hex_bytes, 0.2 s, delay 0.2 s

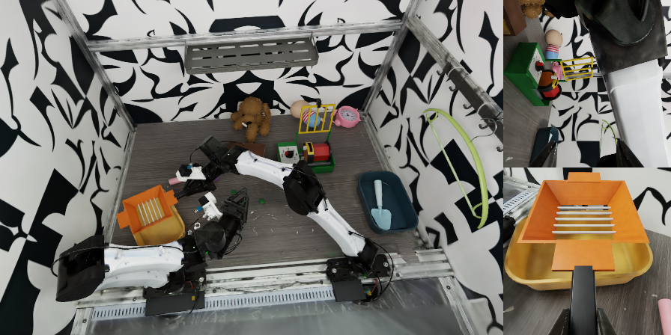R -241 807 444, -79 47 -40, -48 -5 88, 20. L -34 704 368, 44 1 90, 1 -100 1, 45. Camera 940, -2 83 56, 100 2 0

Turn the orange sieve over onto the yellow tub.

80080080080A8037FEFFF80080580080080080078C
